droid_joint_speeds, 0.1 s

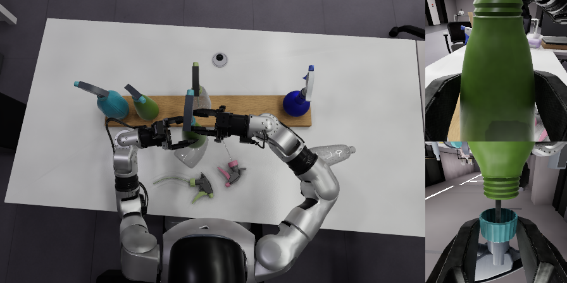R joints -67 -53 50 -1 -99 -18 -37, 304 44 290, 10 99 -7, -99 10 2, 27. L joints -26 24 6 -4 -26 33 -75, 302 46 210, 19 -98 1, -98 -18 2, 52. Camera 140 -20 859, 20 2 -98, 1 -100 -2

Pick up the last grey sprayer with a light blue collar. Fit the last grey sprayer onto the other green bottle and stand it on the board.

[-0.03, 0.00, 0.00, -0.02, 0.01, -0.02, 0.04, 1.00, 0.02, 0.02, -0.04, 0.01, -0.08, -0.04, 0.04, 0.85]
